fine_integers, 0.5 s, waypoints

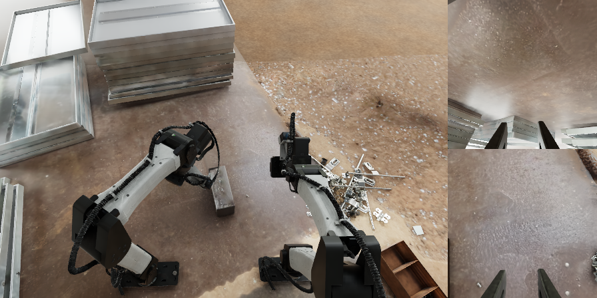R 323 -222 153, 61 8 -79, 3 -100 -7, 29. L 280 133 192, 28 30 -91, -89 44 -13, 28. Camera -105 -18 881, 57 -1 -82, -3 -100 0
32312,-22211,15337,-28983,-116,-9952,2950,27955,13300,19219,-14685,22958,1485,2840

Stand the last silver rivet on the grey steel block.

33297,-19941,14487,-27454,-1933,-12337,3024,28483,18952,21365,-15596,22678,369,2950
